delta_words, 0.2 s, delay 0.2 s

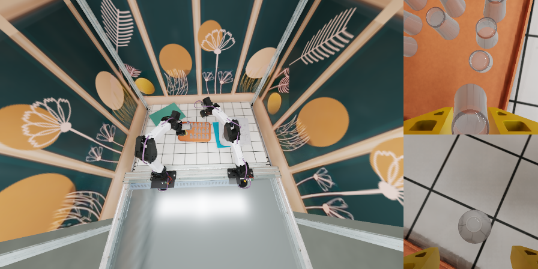R 16 846 711, -25 84 49, 89 0 45, 50. L -159 827 498, 39 90 20, 17 14 -97, 25. Camera 946, -2 87 49, 100 2 0

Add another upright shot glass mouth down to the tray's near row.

R left 6 down 34 away 13 tipnear 1 close 4 L right 4 down 39 away 6 tipnear 6 tipleft 2 close 14
